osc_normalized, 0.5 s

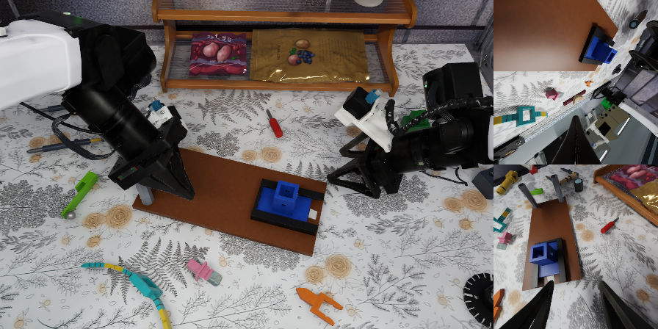R 342 -162 81, 28 71 -65, 88 -47 -13, 65. L 265 77 128, -31 -59 -74, 13 -80 59, 0. Camera -30 4 590, 59 -2 -81, -2 -100 1

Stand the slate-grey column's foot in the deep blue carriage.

[0.178, -0.320, 0.049, -0.252, 0.230, -0.222, -0.38, 0.000, 0.000, 0.000, 0.000, 0.000, 0.000, 1.00]
